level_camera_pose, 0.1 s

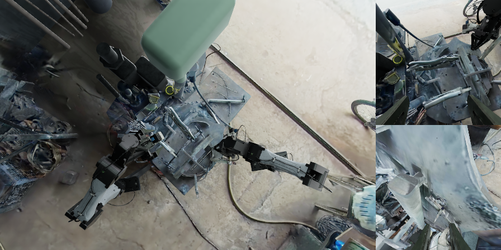R 148 1174 -67, -60 80 -6, 73 51 -45, 27. L -137 930 -14, 61 71 35, 51 0 -86, 78. Camera 2073, -1 100 5, 100 1 0
R537793233440580494573551455027 L466733246561571535551500414078

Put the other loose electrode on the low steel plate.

R537795236441580503566551445026 L466732246561571535551500414077
